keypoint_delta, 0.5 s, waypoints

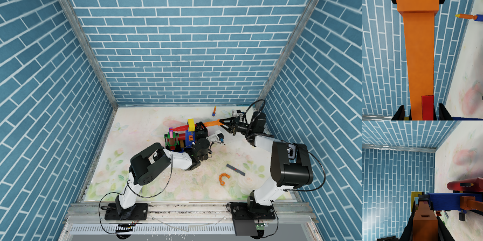R 220 641 520, -91 10 40, 12 99 2, 24. L 107 654 507, 6 -2 100, 12 99 1, 39. Camera 861, 0 77 64, 100 1 0

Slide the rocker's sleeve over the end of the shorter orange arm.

R500500500503524501497476500 L500501500496488500499513501
